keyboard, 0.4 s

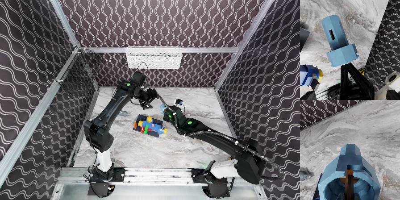R 112 689 434, -22 59 78, 89 44 -8, 9. L 31 607 458, 68 72 12, 67 -69 29, 79. Camera 890, 0 79 62, 100 0 0

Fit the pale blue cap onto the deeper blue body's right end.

R> a13 r9 s5 i6 e3 j4 x9
